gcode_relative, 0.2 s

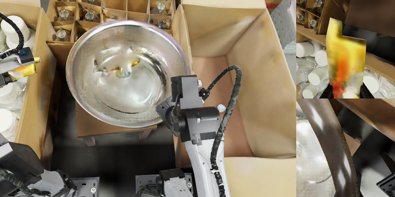R 212 -150 520, 37 3 -93, -75 -58 -32, 10. L 319 303 563, 37 -16 -91, -88 -38 -29, 38. Camera 12 4 1143, 37 -14 -92, -5 -99 13

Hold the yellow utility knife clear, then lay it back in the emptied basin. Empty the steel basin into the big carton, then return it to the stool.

T1 G91 G1 X1.5 Y16.1 Z-23.2 A-0.1 B-0.8 C1.0 S0.0
T2 G91 G1 X0.0 Y0.0 Z0.0 A0.0 B0.0 C0.0 S0.0
